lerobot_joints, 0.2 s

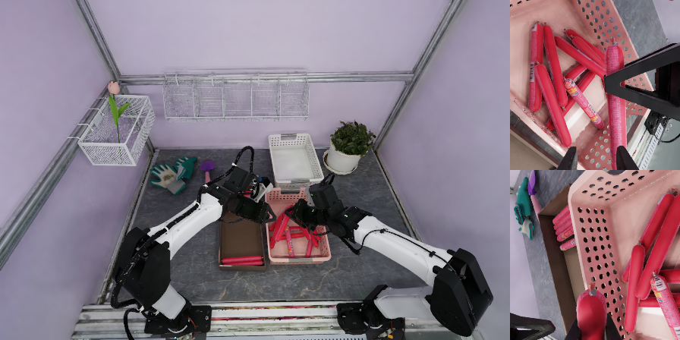R joints 35 77 51 -18 -13 64, 290 -58 142, 45 58 -68, -22 -66 -72, 16. L joints -33 91 70 -37 35 -12, 269 9 160, 4 -72 -69, -53 -60 60, 31. Camera -113 67 870, 64 -1 -77, -2 -100 0
{"right_j1.pos": 35.1, "right_j2.pos": 77.3, "right_j3.pos": 50.8, "right_j4.pos": -18.1, "right_j5.pos": -13.0, "right_j6.pos": 63.8, "right_grip.pos": 18, "left_j1.pos": -33.2, "left_j2.pos": 91.1, "left_j3.pos": 69.8, "left_j4.pos": -37.1, "left_j5.pos": 35.3, "left_j6.pos": -12.2, "left_grip.pos": 34}

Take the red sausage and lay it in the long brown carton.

{"right_j1.pos": 36.3, "right_j2.pos": 75.6, "right_j3.pos": 47.8, "right_j4.pos": -10.3, "right_j5.pos": -11.4, "right_j6.pos": 69.0, "right_grip.pos": 11, "left_j1.pos": -34.2, "left_j2.pos": 87.4, "left_j3.pos": 65.0, "left_j4.pos": -28.7, "left_j5.pos": 36.5, "left_j6.pos": -17.8, "left_grip.pos": 34}
